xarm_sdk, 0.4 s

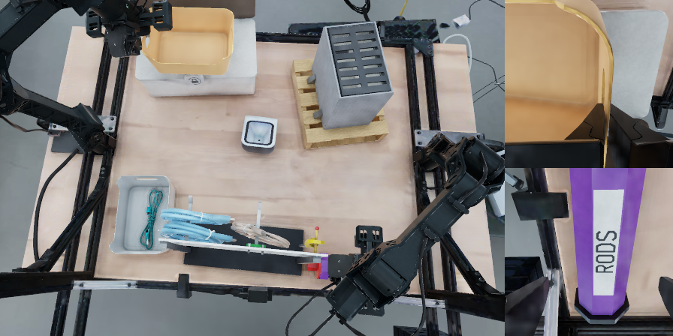R -302 -250 98, -2 -22 -97, 100 -3 -1, 77. L 184 277 264, 27 -15 -95, -3 99 -17, 2. Camera -307 12 942, 27 2 -96, 5 -100 0
right.set_servo_cartesian([-301.7, -250.2, 98.0, -179.4, 13.0, 88.5])
right.set_gripper_position(820)
left.set_servo_cartesian([184.3, 277.1, 264.3, -170.1, 15.0, -175.4])
left.set_gripper_position(26)

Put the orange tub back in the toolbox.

right.set_servo_cartesian([-301.9, -250.3, 97.8, -179.3, 13.0, 88.5])
right.set_gripper_position(831)
left.set_servo_cartesian([224.3, 276.2, 205.8, -172.2, 15.1, -174.1])
left.set_gripper_position(0)
